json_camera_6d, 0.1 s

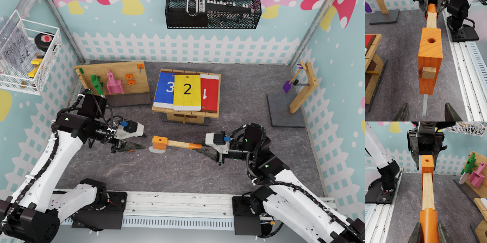R 45 83 723, -98 -6 18, 13 -92 36, 18. L -133 66 737, 86 27 44, -6 90 -43, 39. Camera 922, 0 -48 -87
{"right": {"position": [0.045, 0.083, 0.723], "rotation": [-0.149, -0.375, -0.915, 0.126, -0.925, 0.359], "gripper": 0.018}, "left": {"position": [-0.133, 0.066, 0.737], "rotation": [0.511, -0.348, -0.786, -0.057, 0.899, -0.435], "gripper": 0.039}}

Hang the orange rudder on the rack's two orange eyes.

{"right": {"position": [0.045, 0.083, 0.722], "rotation": [-0.148, -0.374, -0.915, 0.126, -0.925, 0.358], "gripper": 0.000}, "left": {"position": [-0.119, 0.058, 0.719], "rotation": [0.404, -0.315, -0.859, -0.097, 0.919, -0.383], "gripper": 0.040}}
